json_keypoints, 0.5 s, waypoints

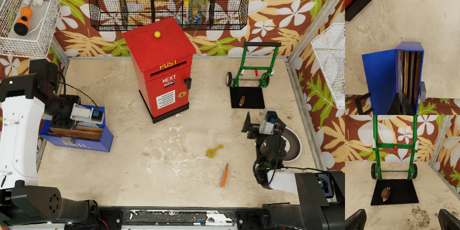R 360 -315 123, 98 -15 -15, -14 -99 8, 92. L 294 323 231, 16 -12 -98, -98 13 -17, 3. Camera -5 10 855, 45 2 -89, 1 -100 -2
{"right": {"points": [242.5, -296.6, 141.7, 367.6, -259.1, 119.0, 351.9, -370.1, 127.7]}, "left": {"points": [275.3, 336.5, 348.5, 283.0, 324.0, 228.8, 305.4, 321.0, 232.8]}}

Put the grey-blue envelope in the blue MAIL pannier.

{"right": {"points": [242.6, -296.5, 141.7, 367.7, -259.1, 119.0, 352.0, -370.0, 127.7]}, "left": {"points": [287.4, 329.9, 330.7, 290.0, 315.4, 211.2, 309.7, 312.8, 213.6]}}
